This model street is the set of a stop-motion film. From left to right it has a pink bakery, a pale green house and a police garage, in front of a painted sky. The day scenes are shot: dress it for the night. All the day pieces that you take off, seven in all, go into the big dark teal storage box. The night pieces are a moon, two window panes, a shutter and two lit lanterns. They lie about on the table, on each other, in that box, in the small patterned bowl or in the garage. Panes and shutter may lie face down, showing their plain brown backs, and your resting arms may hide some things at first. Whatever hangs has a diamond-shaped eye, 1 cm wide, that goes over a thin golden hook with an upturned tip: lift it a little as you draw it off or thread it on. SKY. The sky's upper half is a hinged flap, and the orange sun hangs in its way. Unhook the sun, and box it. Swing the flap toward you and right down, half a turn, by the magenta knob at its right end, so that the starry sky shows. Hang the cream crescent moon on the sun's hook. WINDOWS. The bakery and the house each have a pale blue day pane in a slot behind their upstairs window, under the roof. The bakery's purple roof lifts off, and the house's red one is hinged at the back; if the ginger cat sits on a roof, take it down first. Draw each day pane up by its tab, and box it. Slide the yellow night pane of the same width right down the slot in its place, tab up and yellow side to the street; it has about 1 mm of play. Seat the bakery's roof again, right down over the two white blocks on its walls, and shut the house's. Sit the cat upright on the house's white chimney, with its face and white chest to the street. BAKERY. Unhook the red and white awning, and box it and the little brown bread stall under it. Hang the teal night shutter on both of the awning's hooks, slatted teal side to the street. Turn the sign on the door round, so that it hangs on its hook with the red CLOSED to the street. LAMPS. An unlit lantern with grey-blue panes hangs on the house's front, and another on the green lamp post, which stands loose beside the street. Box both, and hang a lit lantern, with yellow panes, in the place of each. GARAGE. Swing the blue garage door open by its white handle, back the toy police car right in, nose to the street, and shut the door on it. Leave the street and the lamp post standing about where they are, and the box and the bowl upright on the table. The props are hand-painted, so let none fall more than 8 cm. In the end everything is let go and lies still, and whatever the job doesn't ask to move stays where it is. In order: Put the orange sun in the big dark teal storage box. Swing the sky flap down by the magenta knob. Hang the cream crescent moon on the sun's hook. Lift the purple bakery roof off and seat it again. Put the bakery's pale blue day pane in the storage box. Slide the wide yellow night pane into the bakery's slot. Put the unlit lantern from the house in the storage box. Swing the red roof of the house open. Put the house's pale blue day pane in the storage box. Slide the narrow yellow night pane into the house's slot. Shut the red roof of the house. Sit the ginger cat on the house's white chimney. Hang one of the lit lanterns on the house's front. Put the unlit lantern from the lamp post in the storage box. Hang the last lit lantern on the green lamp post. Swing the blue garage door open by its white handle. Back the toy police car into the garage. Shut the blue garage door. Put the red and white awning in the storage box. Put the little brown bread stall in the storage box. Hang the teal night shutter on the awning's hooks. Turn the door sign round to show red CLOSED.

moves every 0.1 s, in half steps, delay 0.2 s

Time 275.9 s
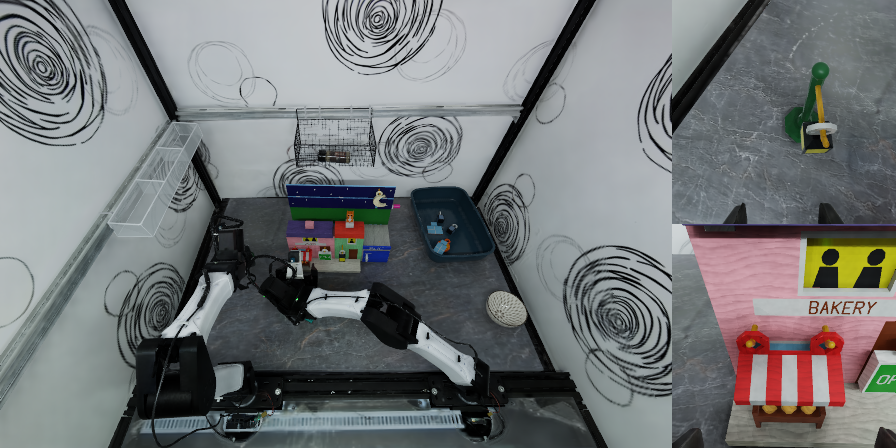C550 R467706376496538592600504503087 L416683369468570564590501543036

hold
R500504518
R498508537502498502500
R498512549
R499518551
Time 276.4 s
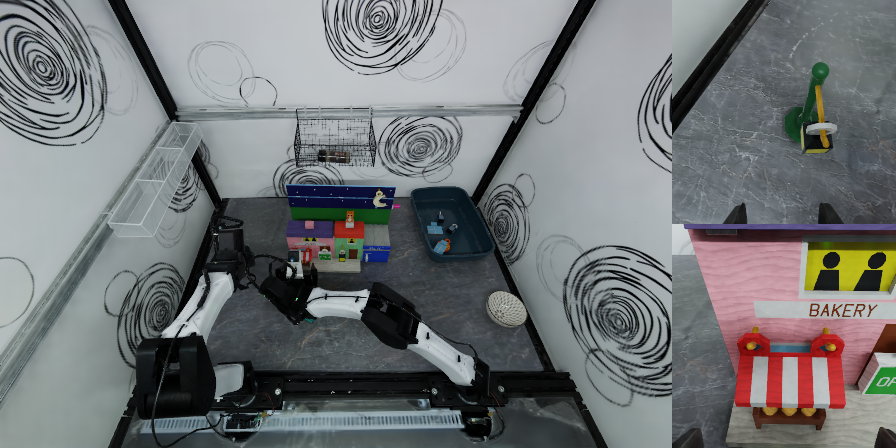C550 R467706378497537593600503502087 L416683369468570564590501543036

R494520540
R486516532499496504500
R481512527499494506500
R483512526499494506500
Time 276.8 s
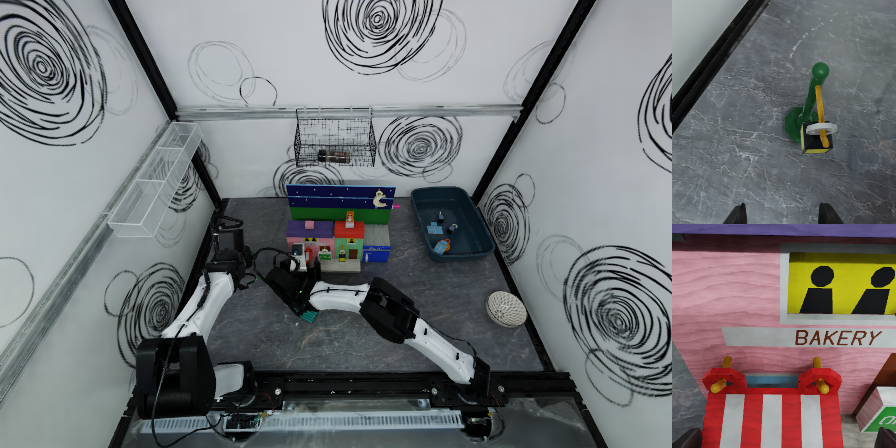C550 R469708385499537593600502501087 L416683369468570564590501543036

R489514523499494504500
R490514519499496504500
R486510511499496506500
R485508505497494507500
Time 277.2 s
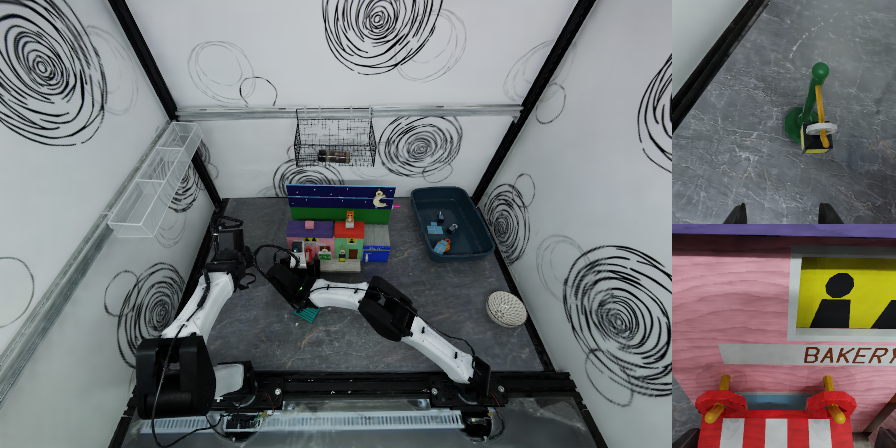C550 R469709388499536593600501500087 L416683369468570564590501543036

R486506503497494507500
R486506503497494507500
R488506503499494506500
R488506503499496506500
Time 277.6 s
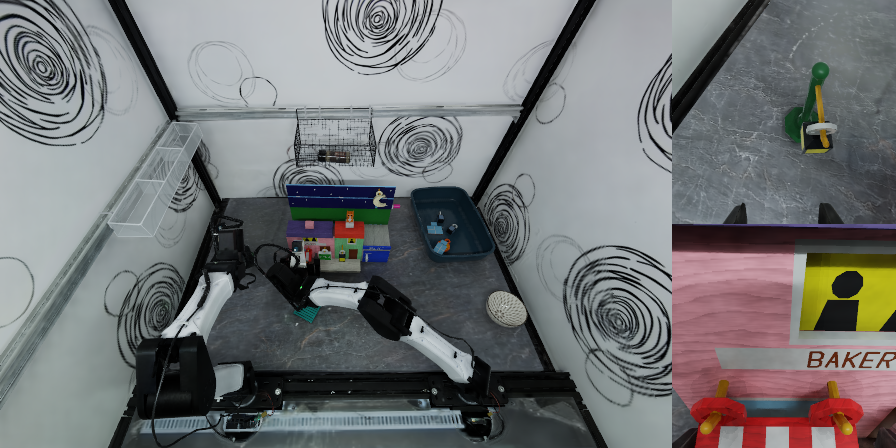C550 R468710389498536593600502501087 L416683369468570564590501543036

R490506502
R494506501
R496504501
hold
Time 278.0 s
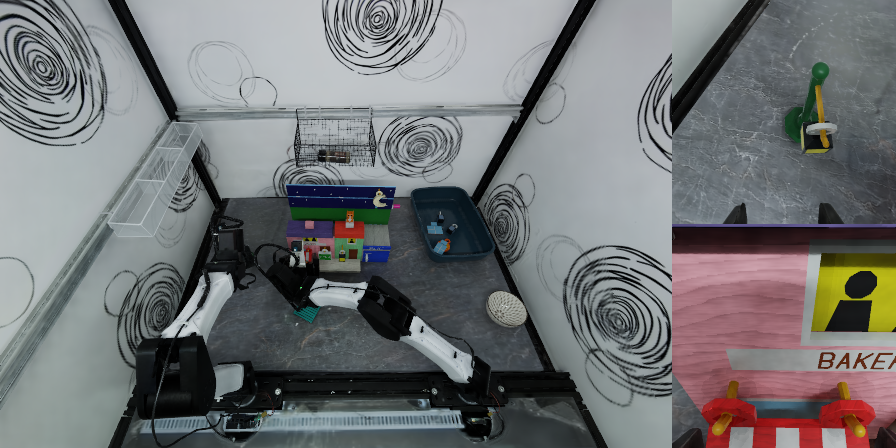C550 R467710389496537593600503502087 L416683369468570564590501543036

hold
hold
hold
hold
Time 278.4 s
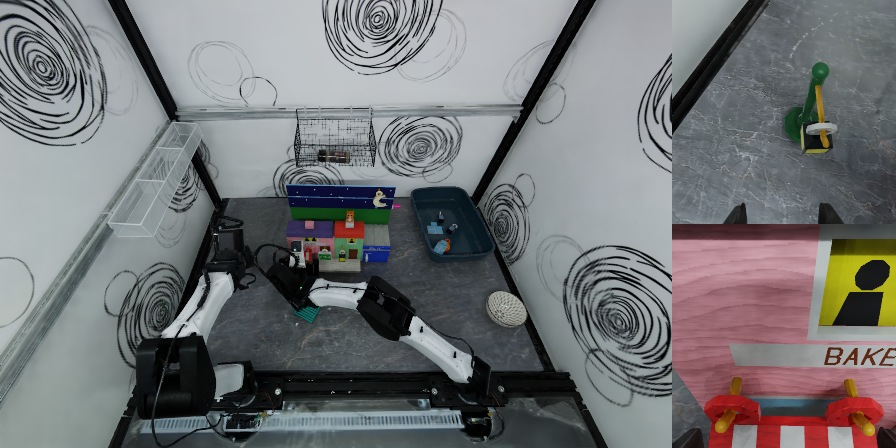C550 R467710389496537593600504503087 L416683369468570564590501543036

R502500500500500500460
R502500500500500500460
R502500500500500498460
R502500500500500498460
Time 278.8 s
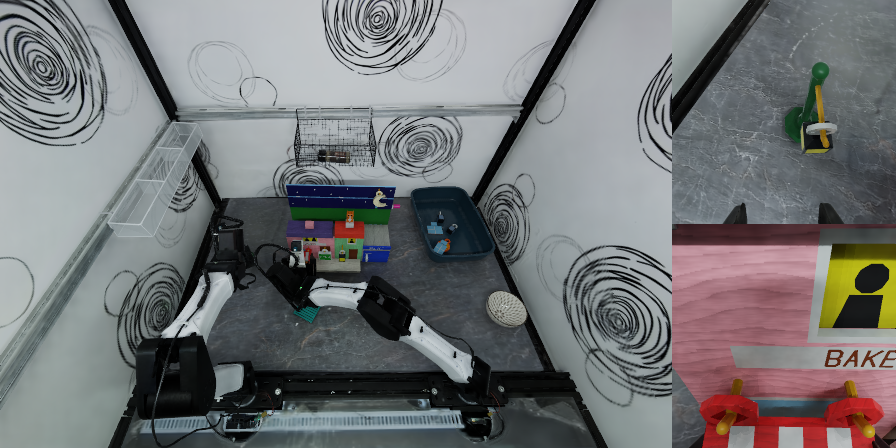C550 R467710389496537593600504503070 L416683369468570564590501543036

R502500500500500498460
R498494492
R496490482500498498490
R496490482
R497490486
R499490488
R499490488
R499490488
R499488488
R500488490
R500488492
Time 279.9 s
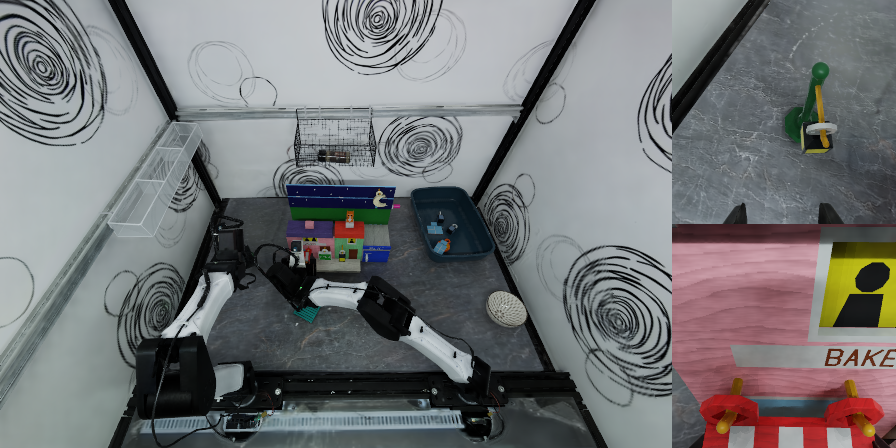C550 R467710389496537593600504503070 L416683369468570564590501543036

R500488492
R500488492
R499490494
R500494498
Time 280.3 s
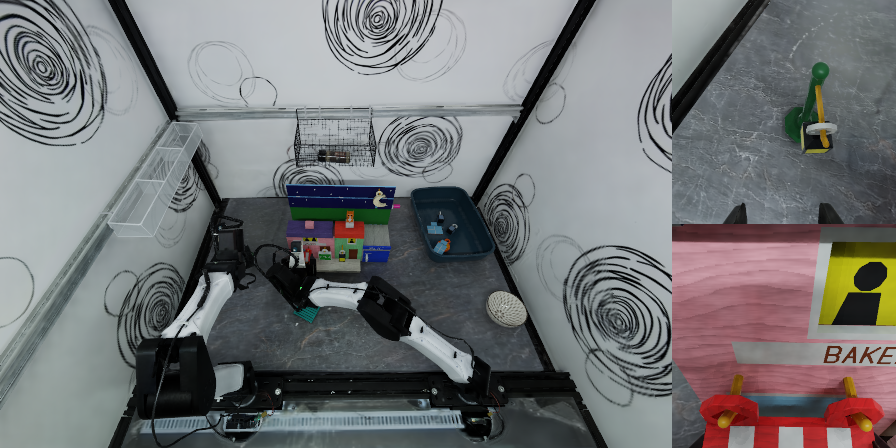C550 R467710388496537593600503503070 L416683369468570564590501543036

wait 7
R501494496
R500488490
R501488484
R502488481500502502490
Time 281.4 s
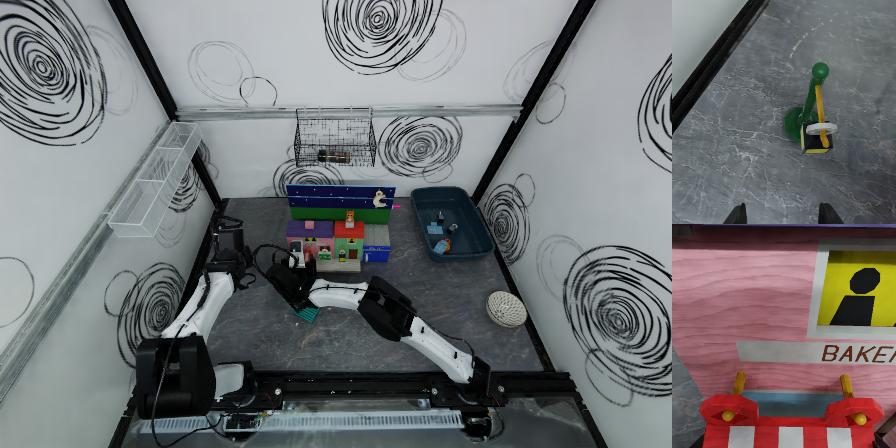C550 R467709386496537593600503504070 L416683369468570564590501543036

R504490472
R509492465
R530476459497500503490
R547458453495494503490
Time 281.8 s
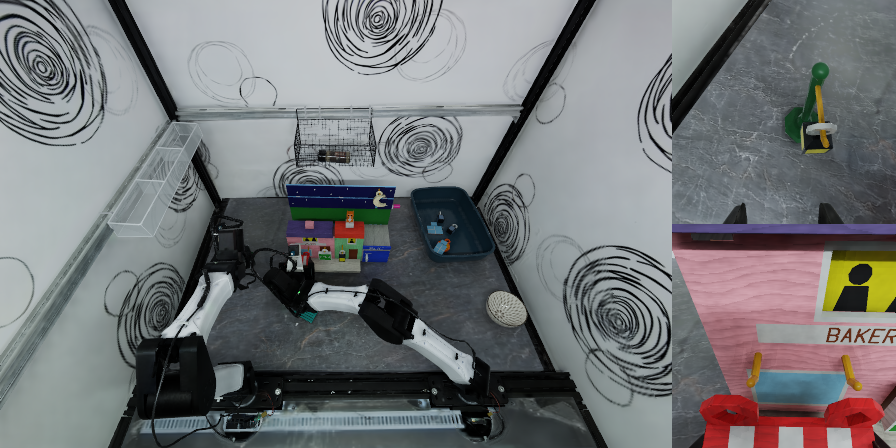C550 R466708382495537593600504504070 L416683369468570564590501543036

R589434446489490498490
R609414444485488497490
R631414451481490498490
R641426462477492499490
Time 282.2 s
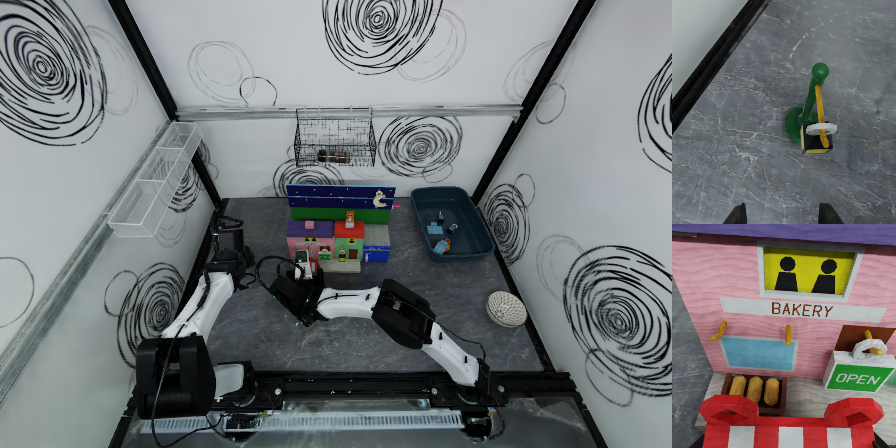C550 R482697370493543590600499508070 L416683369468570564590501543036

R654458475472496496490
R665482487468498495490
R670502500466506495490
R669510507465508497490
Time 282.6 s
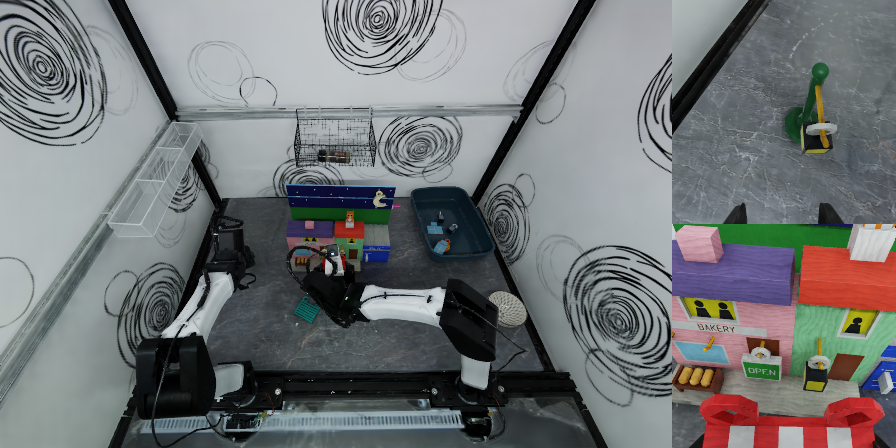C550 R507684364492550586600502509070 L416683369468570564590501544036

R665518514463514500490
R665524518464520502490
R664528520464526506490
R662532520465528508490
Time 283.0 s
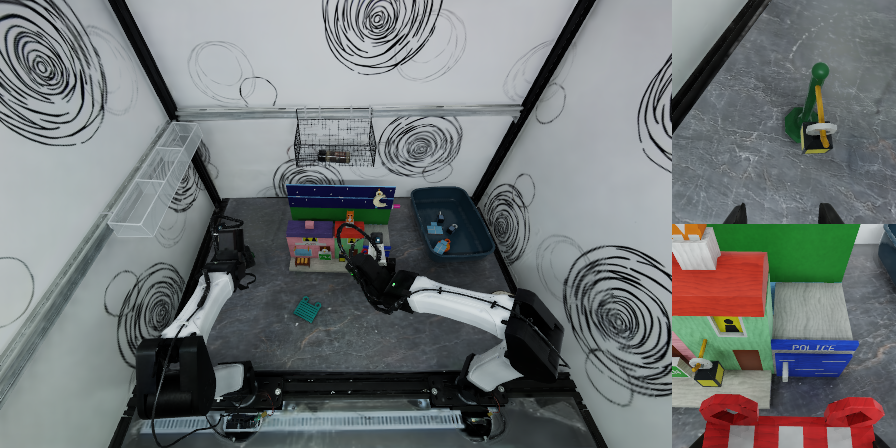C550 R537681368501561580600506495070 L416683369468570564590501544036

R659522527466532513490
R655510534471536516490
R652520541467538517490
R647526548465540520490
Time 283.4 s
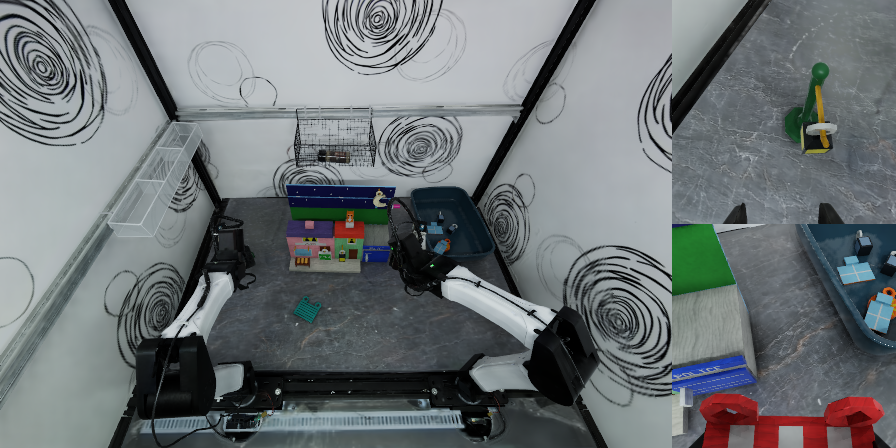C550 R566682373515571569595510469070 L416683369468570564590501544036

R643536557464538522490
R640552560458538523490
R631562568453534527490
R625564576451530529490
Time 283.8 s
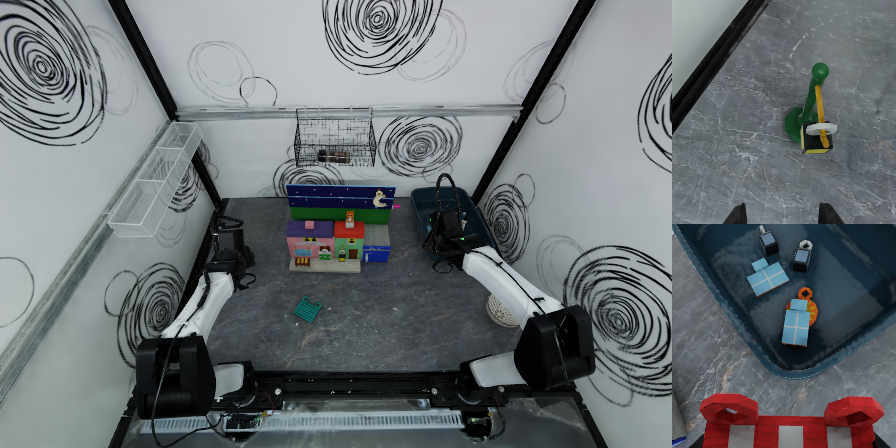C550 R590684380525580555583512445070 L416683369468570564590501544036

R610570583451524531490
R599576579449520531490
R577572571455514530490
R564566562463510528490
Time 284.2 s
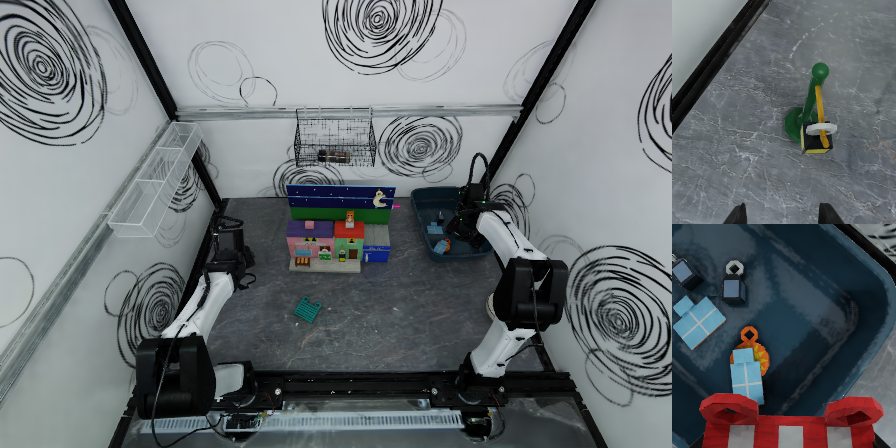C550 R614692398523592532567508426070 L416683369468570564590501544036

R548574541472506522490
R539586530479504519490
R518610517486500513490
R506624519496496509490
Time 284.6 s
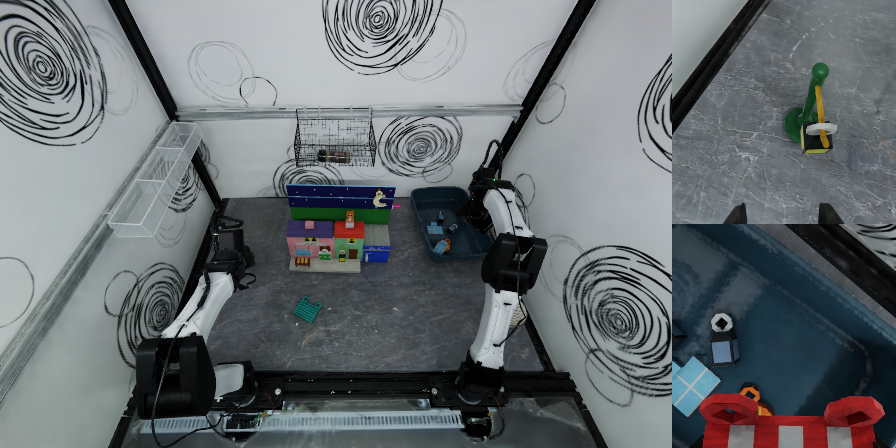C550 R622698408519595524562507422070 L416683369468570564590501544036

R500620508497496507490
R501608504497496507490
R503576503497496507490
R502558500495498507490
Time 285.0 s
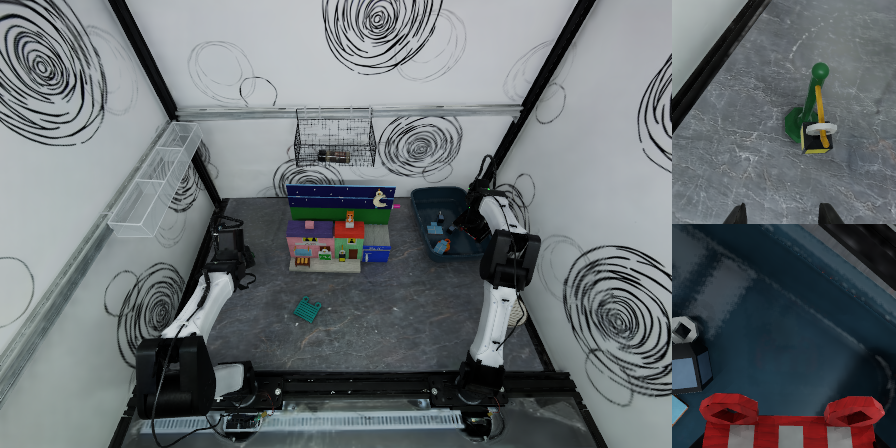C550 R622713407517597519561505421070 L416683369468570564590501544036

R502548500495498507490
R501546496493498508490
R501544494493498508490
R501542494493498508490
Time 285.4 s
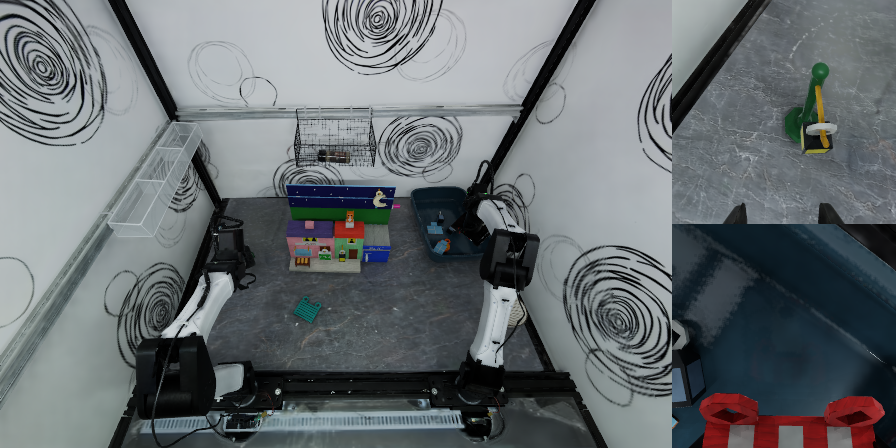C550 R622714408517596521562506421070 L416683369468570564590501544036

R501542494491498508490
R501540494493498508490
R499536496493496508490
R501526496495498505490
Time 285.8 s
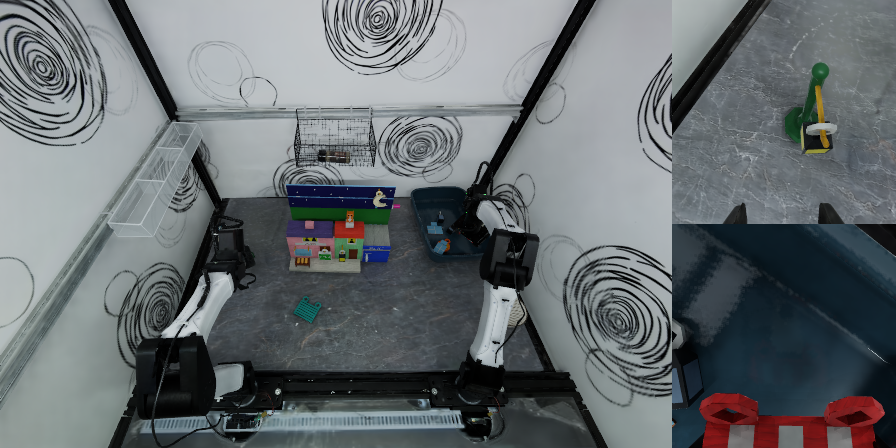C550 R622716407516597520562506422070 L416683369468570564590501544036

R503514497
R504504499
hold
hold
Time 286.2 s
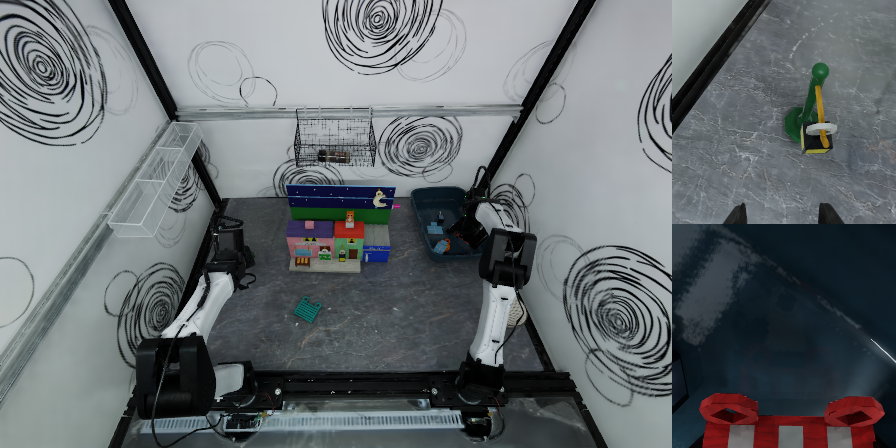C550 R622720407513598518562506422070 L416683369468570564590501544036

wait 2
R500498502500500500517
R500498502500500500517
R500496502500500500516
R500496500
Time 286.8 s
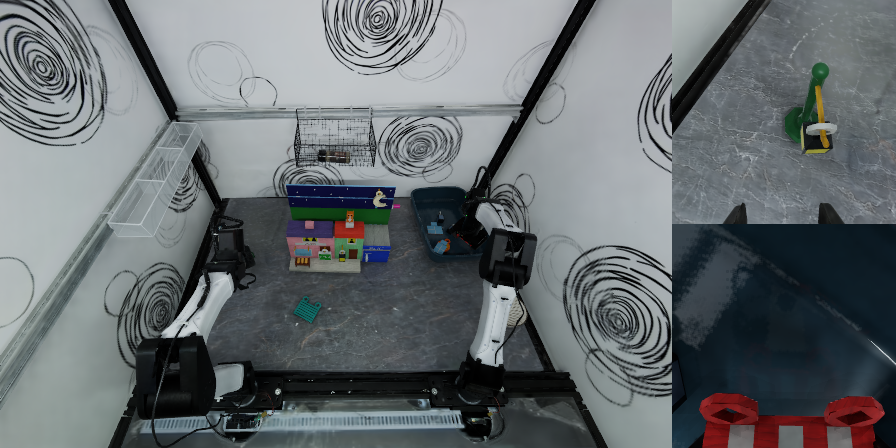C550 R622720407513598518562506422085 L416683369468570564590501544036

R500496500
hold
R492454491
R486412484
